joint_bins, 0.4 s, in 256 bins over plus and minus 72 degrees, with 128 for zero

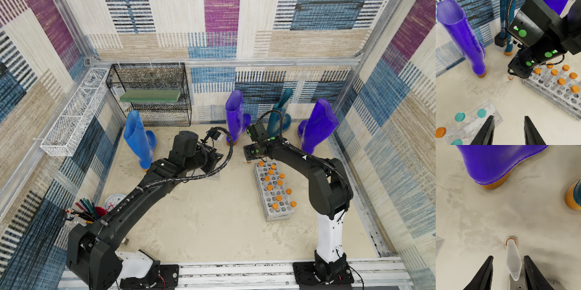R joints 26 117 92 -32 6 9, 474 -96 91, 52 14 -84, 26 -97 0, 35. L joints -31 77 68 -21 13 9, 344 60 267, 60 -62 -51, -72 -69 -1, 31. Camera -114 60 889, 62 0 -78, -2 -100 -1

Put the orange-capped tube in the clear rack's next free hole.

128 128 128 128 128 128 99 128 128 128 128 128 128 84
